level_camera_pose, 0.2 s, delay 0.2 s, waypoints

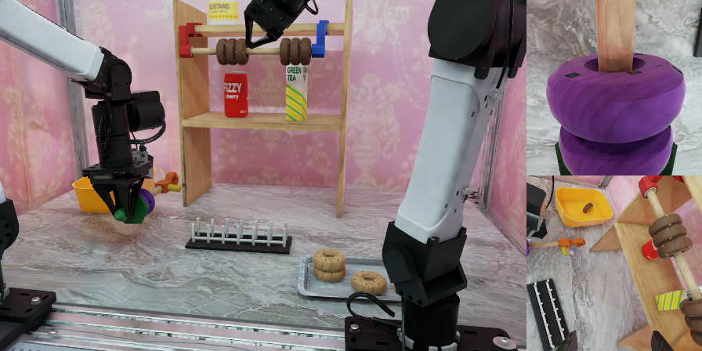R -7 -45 800, -45 55 70, 46 -53 71, 52. L -252 268 768, 7 100 -2, 98 -7 -20, 20. Camera 358, 0 25 97, 100 0 0
R498489450455555570546447571052 L437567442507600498598493480020

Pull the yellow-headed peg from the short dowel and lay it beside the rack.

R485499457456565562542454578052 L448540443542588520582473449008
